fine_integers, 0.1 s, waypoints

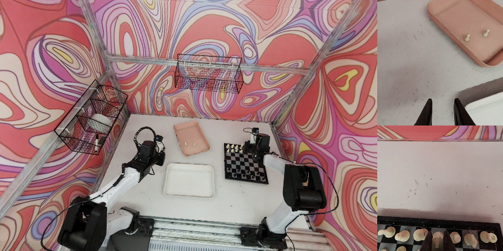R 473 -301 94, 78 1 -62, 1 -100 0, 12. L 336 218 134, 73 -19 -66, -25 -97 0, 22. Camera -93 53 882, 65 3 -76, 7 -100 3
47322,-30105,9378,-28259,-71,-13617,1217,33597,21823,13365,27471,-3435,12436,2224

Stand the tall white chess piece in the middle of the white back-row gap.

47568,-30038,7443,-28376,-108,-13382,860,33635,21734,13392,27390,-3530,12401,2200
